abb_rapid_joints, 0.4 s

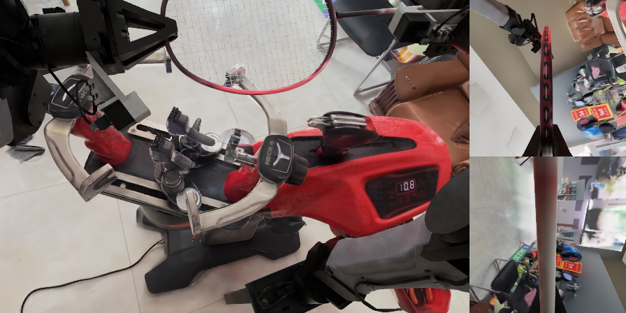R joints -57 87 74 -10 -56 -113, 350 -497 1241, 97 4 -22, 22 3 97, 5. L joints -20 103 66 49 72 107, 350 -72 1229, -6 -100 4, 47 -7 -88, 11. Camera 47 -6 1479, 39 -30 -87, -34 -92 17
T_ROB_R: MoveAbsJ [-56.6,87.4,73.6,-10.4,-56.3,-112.5], vmax, fine, tool0;
T_ROB_R: g_MoveTo 5.4;
T_ROB_L: MoveAbsJ [-20.3,102.6,66.1,48.8,72.5,106.9], vmax, fine, tool0;
T_ROB_L: g_MoveTo 10.5;

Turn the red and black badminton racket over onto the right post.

T_ROB_R: MoveAbsJ [-56.6,87.4,73.8,-10.7,-56.3,-112.5], vmax, fine, tool0;
T_ROB_R: g_MoveTo 0.0;
T_ROB_L: MoveAbsJ [-20.1,102.5,65.4,49.2,72.1,105.5], vmax, fine, tool0;
T_ROB_L: g_MoveTo 0.0;
